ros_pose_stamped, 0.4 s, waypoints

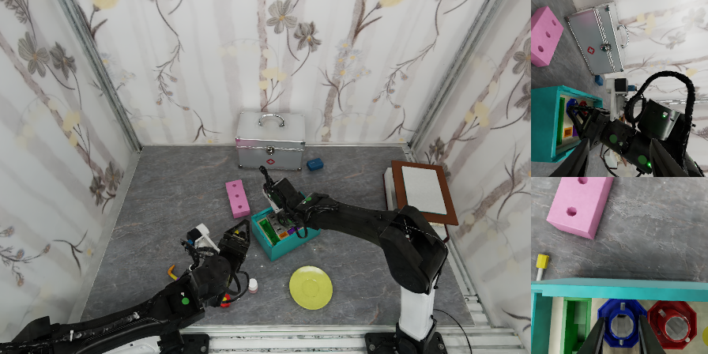R 348 14 79, 43 25 -87, 53 -85 2, 32. L 236 112 214, 93 -34 -14, 7 -23 97, 55. Camera -127 59 881, 63 -1 -78, -1 -100 0
right_pose: {position: {x: 0.3482, y: 0.0136, z: 0.0793}, orientation: {x: -0.929, y: -0.266, z: -0.251, w: 0.063}}
right_gripper: {position: 0.0323}
left_pose: {position: {x: 0.2356, y: 0.1119, z: 0.2144}, orientation: {x: 0.658, y: 0.372, z: 0.427, w: 0.496}}
left_gripper: {position: 0.0549}

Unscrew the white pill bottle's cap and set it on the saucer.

right_pose: {position: {x: 0.3309, y: 0.0021, z: 0.1217}, orientation: {x: -0.929, y: -0.265, z: -0.251, w: 0.064}}
right_gripper: {position: 0.0321}
left_pose: {position: {x: 0.2073, y: 0.0955, z: 0.1778}, orientation: {x: 0.787, y: 0.218, z: 0.437, w: 0.378}}
left_gripper: {position: 0.0550}
